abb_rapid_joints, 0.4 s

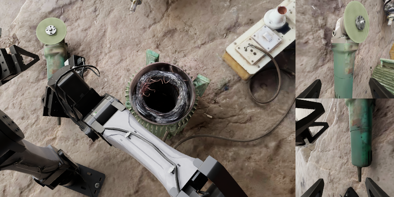R joints 69 116 90 -19 -11 54, 161 301 128, 6 72 -69, 35 -66 -66, 68. L joints 63 95 67 -62 44 27, 228 435 115, 62 -31 -72, 37 -69 62, 79. Camera 44 10 815, 28 11 -95, 35 -94 0
T_ROB_R: MoveAbsJ [69.3,115.8,90.4,-18.8,-11.0,54.3], vmax, fine, tool0;
T_ROB_R: g_MoveTo 68.4;
T_ROB_L: MoveAbsJ [63.4,94.6,66.6,-61.6,44.4,27.3], vmax, fine, tool0;
T_ROB_L: g_MoveTo 79.4;

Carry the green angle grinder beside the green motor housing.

T_ROB_R: MoveAbsJ [69.3,116.3,90.3,-19.1,-11.0,54.3], vmax, fine, tool0;
T_ROB_R: g_MoveTo 68.8;
T_ROB_L: g_MoveTo 80.5;
